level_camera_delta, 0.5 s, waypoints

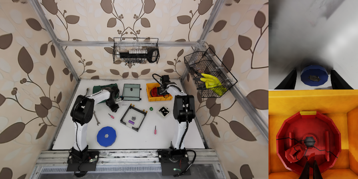R 248 814 624, -1 90 44, 100 0 2, 9. L -183 870 487, 0 100 1, 67 0 -74, 61. Camera 885, 0 78 63, 100 0 0

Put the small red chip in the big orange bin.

R494507514507498501493 L500500500500500500501
